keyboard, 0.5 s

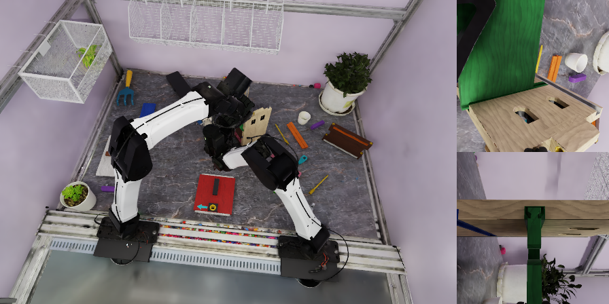R 40 765 614, 44 0 90, 0 -100 0, 8. L 86 682 540, 51 78 36, 63 -62 47, 0. Camera 888, 2 87 50, 100 -2 0

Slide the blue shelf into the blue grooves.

R> d13 w7 x2
